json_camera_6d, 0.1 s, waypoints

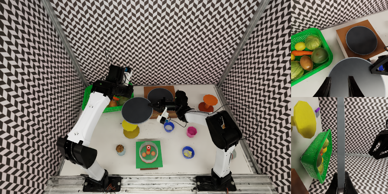R 31 53 837, -99 0 11, -9 -60 -79, 7. L -93 -38 770, 28 -2 96, 93 24 -26, 27. Camera 892, -2 -63 -77
{"right": {"position": [0.031, 0.053, 0.837], "rotation": [-0.070, 0.797, -0.600, -0.087, -0.604, -0.792], "gripper": 0.007}, "left": {"position": [-0.093, -0.038, 0.770], "rotation": [0.227, -0.971, -0.081, 0.934, 0.240, -0.264], "gripper": 0.027}}

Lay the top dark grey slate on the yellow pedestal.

{"right": {"position": [-0.017, 0.106, 0.856], "rotation": [-0.037, 0.776, -0.629, -0.118, -0.629, -0.769], "gripper": 0.000}, "left": {"position": [-0.093, -0.036, 0.762], "rotation": [0.233, -0.969, -0.084, 0.928, 0.247, -0.279], "gripper": 0.026}}
